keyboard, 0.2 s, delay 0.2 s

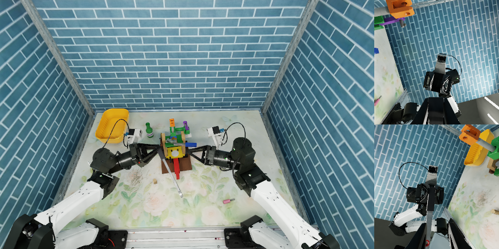R 16 592 357, -96 8 28, 19 90 39, 29. L -112 595 377, 93 -15 32, -8 -97 -22, 18. Camera 914, 0 77 64, 100 0 0

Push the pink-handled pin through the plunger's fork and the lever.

R> d19 f5 w8 i7 e3 l3 L> d7 r11 w20 i1 q7 j4 x18
